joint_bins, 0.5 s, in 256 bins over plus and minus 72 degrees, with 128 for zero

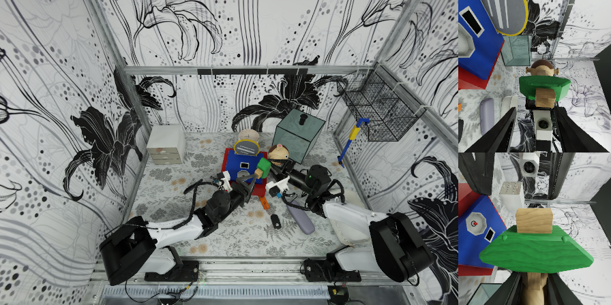R joints 23 78 32 46 -31 -90, 332 -76 254, 60 80 0, -1 0 100, 35. L joints -54 75 29 43 -9 -92, 260 -3 238, 71 -70 -4, 2 -4 100, 55. Camera -137 80 901, 63 1 -77, 0 -100 -1

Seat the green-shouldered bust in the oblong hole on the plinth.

128 128 127 128 129 128 51 128 135 133 129 128 128 150
